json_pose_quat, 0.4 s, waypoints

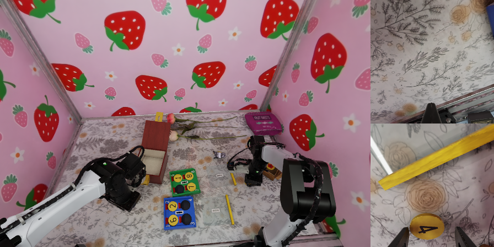R 280 -346 22, 1 0 -100, 94 -35 1, 53. L 172 174 115, -2 0 -100, -50 -86 1, 0. Camera -75 -23 810, 68 -5 -73, -7 -100 0
{"right": {"position": [0.280, -0.346, 0.022], "rotation": [0.005, 0.823, 0.568, 0.005], "gripper": 0.053}, "left": {"position": [0.172, 0.174, 0.115], "rotation": [0.001, 0.965, -0.261, -0.009], "gripper": 0.000}}

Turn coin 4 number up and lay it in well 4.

{"right": {"position": [0.276, -0.345, 0.014], "rotation": [-0.001, 0.818, 0.575, -0.002], "gripper": 0.054}, "left": {"position": [0.172, 0.173, 0.116], "rotation": [-0.002, 0.965, -0.262, -0.007]}}
